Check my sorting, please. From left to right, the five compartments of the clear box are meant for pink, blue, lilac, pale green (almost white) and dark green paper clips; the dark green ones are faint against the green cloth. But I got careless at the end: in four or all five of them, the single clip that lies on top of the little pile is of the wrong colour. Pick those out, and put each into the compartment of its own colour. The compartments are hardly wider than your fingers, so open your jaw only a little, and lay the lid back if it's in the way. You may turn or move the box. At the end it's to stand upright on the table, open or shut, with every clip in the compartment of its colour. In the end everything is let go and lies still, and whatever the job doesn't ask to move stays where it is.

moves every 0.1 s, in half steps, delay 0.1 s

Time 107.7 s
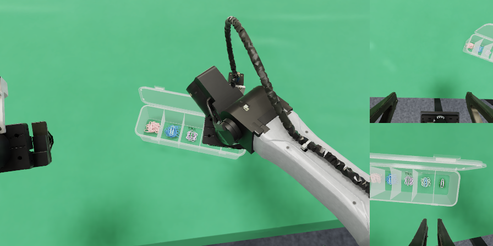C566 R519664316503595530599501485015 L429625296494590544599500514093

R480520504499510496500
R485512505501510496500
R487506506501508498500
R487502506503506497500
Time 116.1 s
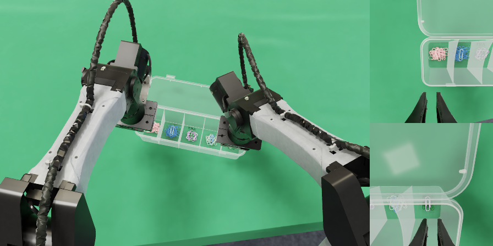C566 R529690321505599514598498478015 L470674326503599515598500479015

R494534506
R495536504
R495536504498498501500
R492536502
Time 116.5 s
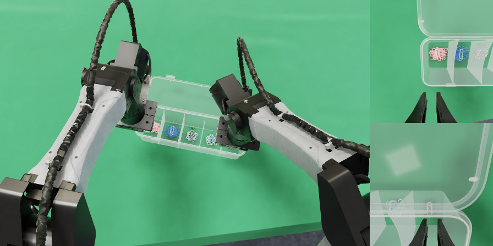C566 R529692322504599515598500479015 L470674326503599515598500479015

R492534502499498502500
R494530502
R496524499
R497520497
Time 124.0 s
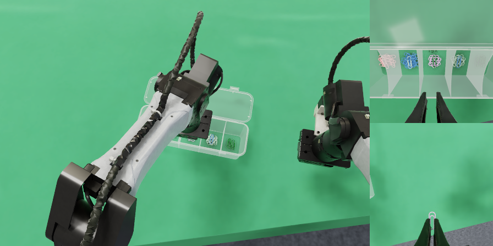C566 R569676307504599515598499480007 L499678323503599515598500480015

L509514514498500501500
L518528530496502501500
L515540523
L505546503494502502500
L499548490
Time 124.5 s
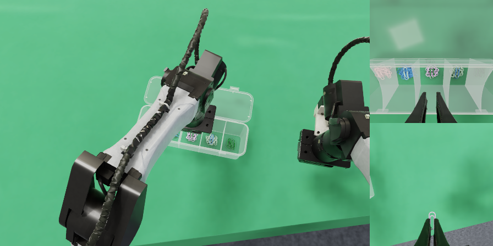C566 R569676307504599515598499480007 L501682328503599515598500480015

L499552490
L498554492
L500552494
L500540492
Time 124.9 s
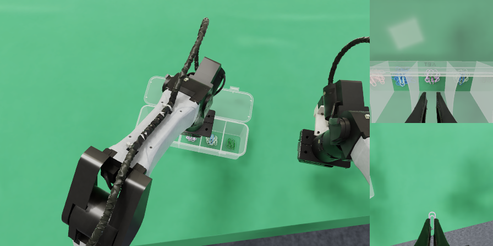C566 R569676307504599515598499480007 L501688327502599514598501480015

L498534494
L498532494
L498534494
L497536490
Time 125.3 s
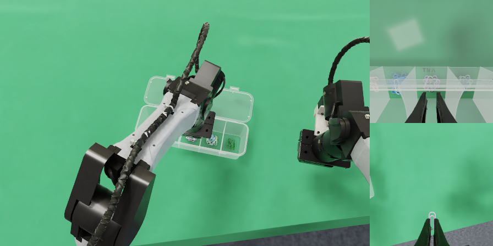C566 R569676307504599515598499480007 L502691328503599515598500480015

L497534490496502499500
L497532490498502499500
L497526490
L496522489
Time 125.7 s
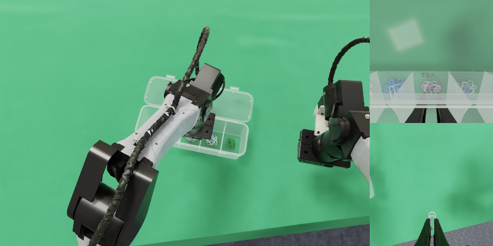C566 R569676307504599515598499480007 L502694329503599516598500480015

L496516489
L494516487
L495516485494502502500
L495516485494502502500
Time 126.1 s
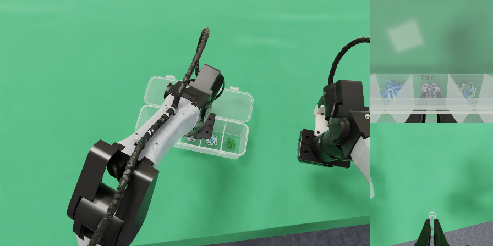C566 R569676307504599515598499480007 L502695329504598517598500480015

L496514487
L497510490
L499504496
L501502496
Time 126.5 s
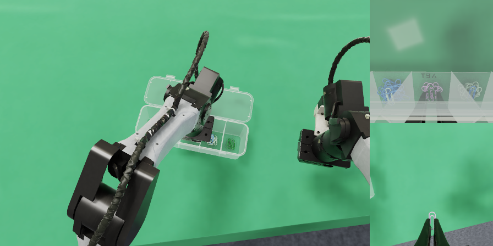C566 R569676307504599515598499480007 L501696328503599515598500480015

hold
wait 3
L500500500500500500485
L500500500500500500485
L500500500500500500494
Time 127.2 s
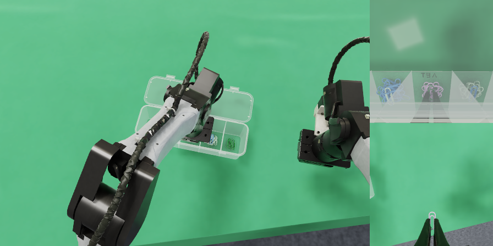C566 R569676307504599515598499480007 L501697328503599515598501479007

L500500500500500500494
L501494502500500500494
L501490502
L501478504502500499494
L504466505
L504448505
L505432509503500497494
L505422509
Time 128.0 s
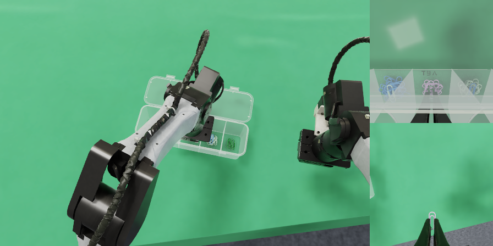C566 R569676307504599515598499480007 L501695328502599514598501479007

L501418504
L499416496
L497414490502500499494
L498426492
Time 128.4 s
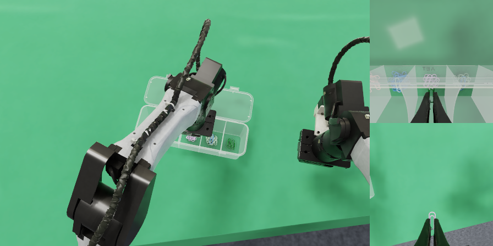C566 R569676307504599515598499480007 L502689328502599513598501479007

L499436498
L498450499
L498456501
L501456504508500498494
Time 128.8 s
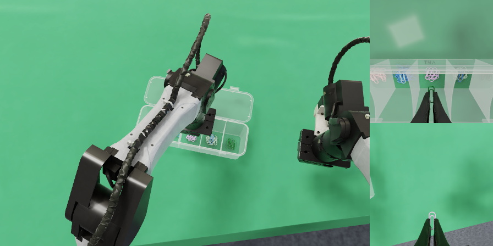C566 R569676307504599515598499480007 L501686327501599511598501479007

L502456506508500498494
L502458508507500496494
L504470505505500496494
L501488502
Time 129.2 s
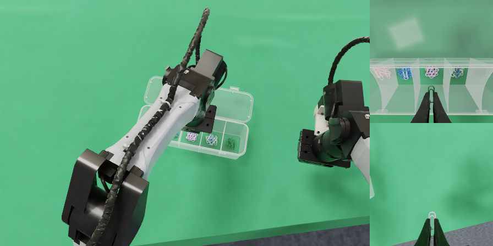C566 R569676307504599515598499480007 L501681328503599514598500479007

hold
L499508498
L500508500
L500508500
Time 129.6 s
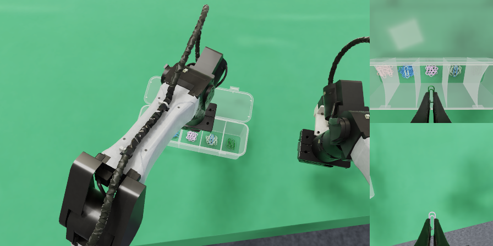C566 R569676307504599515598499480007 L501679328503599515598500479007

L500506500
L500506500
L500506500
L500506500
L500506500
L500506500
L514508498
L529508493
L555512489498502501494
L580514482498504501494
L570514483
L569514479
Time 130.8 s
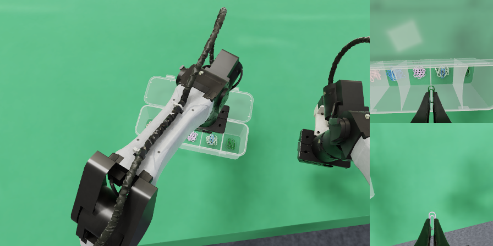C566 R569676307504599515598499480007 L510680327505599515597499475007

L568510481497494503494
L562510485499492502494
L556522479497492505494
L542536473496490507494
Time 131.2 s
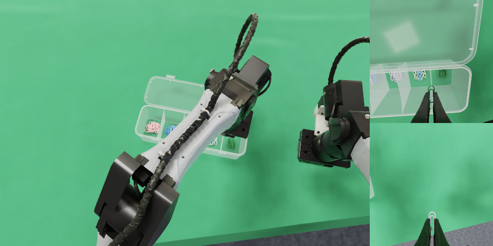C566 R569676307504599515598499480007 L523681324506599515596498473007

L521552481497488509494
L507564489498488507494
L500566500500490506494
L497570503501492504494
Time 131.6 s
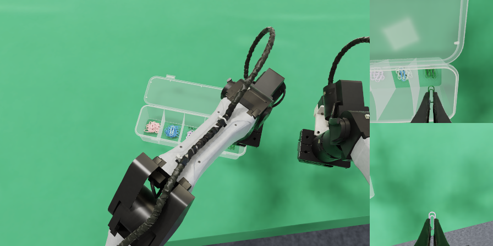C566 R569676307504599515598499480007 L527686321504599513597499475007

L500562508503494503494
L500554506505494503494
L500542508505494503494
L500534506505494503494
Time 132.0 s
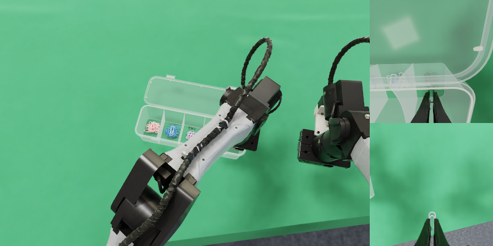C566 R569676307504599515598499480007 L527693321504599513597499477007

L500528506503496503494
L497526503503496503494
L494526500501496504514
L493524498501496504509
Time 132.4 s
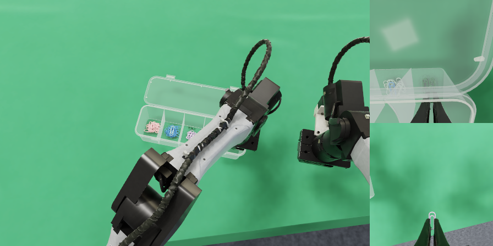C566 R569676307504599515598499480007 L528694322505599514597498477008

L493520498501496504506
L494518500501496504500
L496508499
L499498502
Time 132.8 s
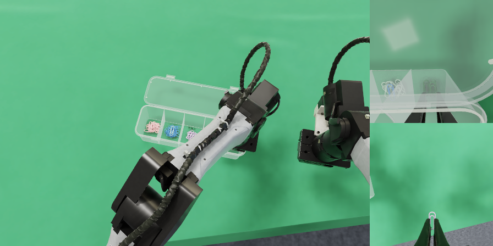C566 R569676307504599515598499480007 L528696322504599515598499478015

L501482502
L503466503502500501500
L505446503
L502432501
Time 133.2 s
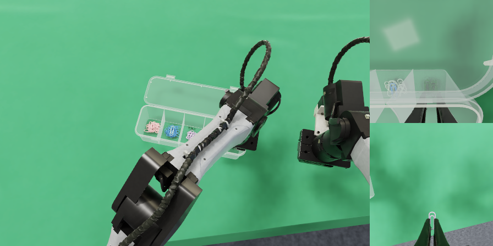C566 R569676307504599515598499480007 L528694323504599515598500479015

L500422494
L496418487
L471428482
L454436481497500503500
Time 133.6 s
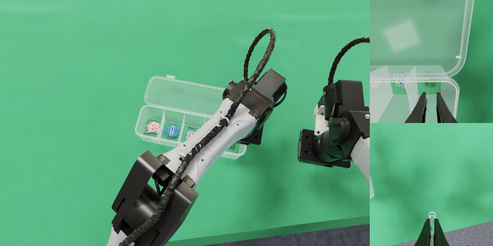C566 R569676307504599515598499480007 L528687323504599516598500478015

L445438483
L451442490
L453456496
L460468498
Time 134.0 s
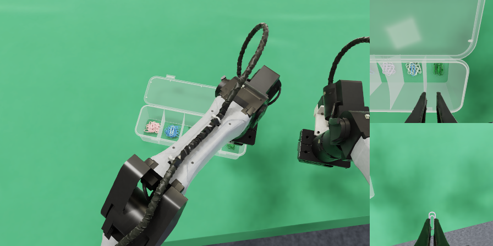C566 R569676307504599515598499480007 L523682321502599514598501480015

L466476498
L473474502
L479470506505502494500
L479466506506502494500
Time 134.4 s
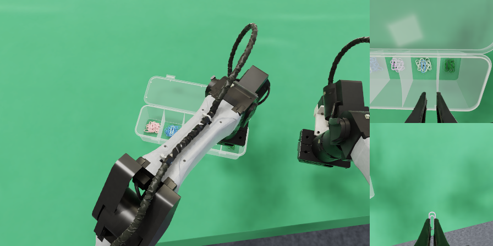C566 R569676307504599515598499480007 L518683320499599512598503480015

L479466506506502492500
L483466505506504494500
L489466505506504492500
L495466506506504492500
